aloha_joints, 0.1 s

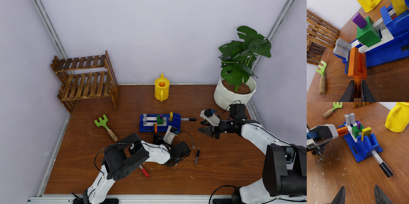R joints -3 88 50 -23 -51 -53, 336 -188 127, 34 76 -56, 91 -41 -1, 44. L joints -60 123 68 -17 -69 -22, 329 38 45, 87 36 -34, 1 -70 -71, 12. Camera -108 43 882, 63 1 -78, 0 -100 -1
[-1.056, 2.143, 1.186, -0.293, -1.211, -0.381, 0.13, -0.052, 1.532, 0.880, -0.394, -0.885, -0.923, 0.49]

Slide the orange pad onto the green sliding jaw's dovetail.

[-1.049, 2.142, 1.180, -0.242, -1.194, -0.331, 0.00, -0.052, 1.532, 0.880, -0.394, -0.885, -0.923, 0.49]
